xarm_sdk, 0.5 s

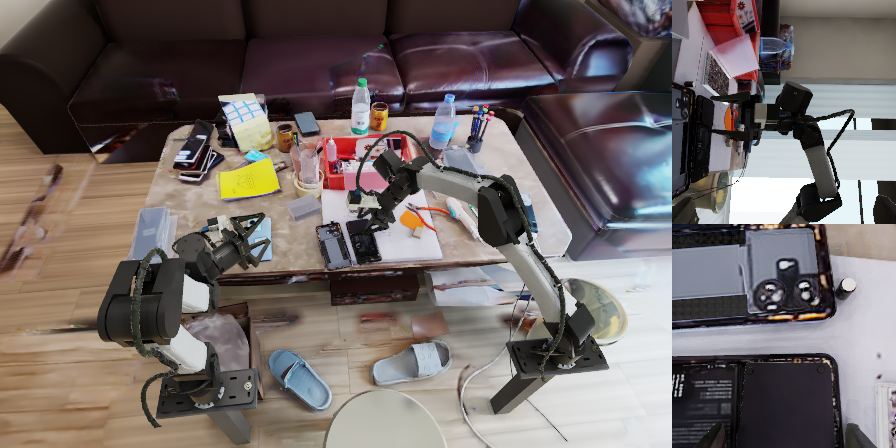R 422 -6 38, -5 60 -80, 100 9 0, 63. L 311 263 177, 64 -77 -1, 2 1 100, 92. Camera -296 152 901, 64 -7 -76, -10 -99 0
right.set_servo_cartesian([421.9, -6.2, 37.5, -179.7, -37.1, 94.7])
right.set_gripper_position(577)
left.set_servo_cartesian([311.0, 263.0, 177.2, 90.5, 1.1, 40.0])
left.set_gripper_position(843)

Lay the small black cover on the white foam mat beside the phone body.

right.set_servo_cartesian([422.3, -5.7, 33.1, -180.8, -35.7, 94.9])
right.set_gripper_position(5)
left.set_servo_cartesian([311.1, 263.0, 177.2, 90.6, 1.2, 40.0])
left.set_gripper_position(850)
